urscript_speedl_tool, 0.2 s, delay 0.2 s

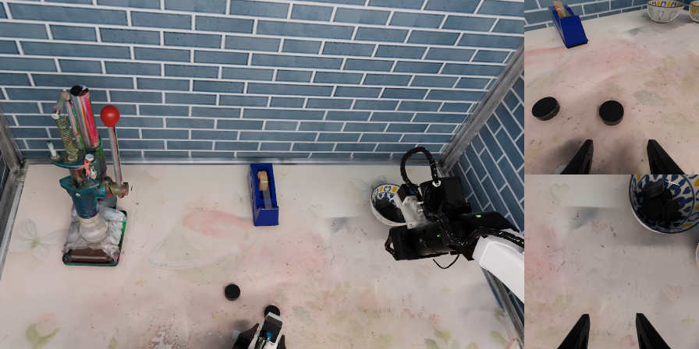R 406 759 465, -8 91 40, 98 0 21, 44. L 135 847 288, 37 38 85, 92 -1 -40, 52. Camera 888, 11 77 63, 99 -14 0

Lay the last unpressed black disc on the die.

speedl(in_tool([0.000, 0.000, 0.000, 0.00, 0.00, 0.00]), a=5) # right
rq_move(141) # right
speedl(in_tool([0.001, -0.002, -0.006, -0.01, 0.00, -0.02]), a=5) # left
rq_move(116) # left
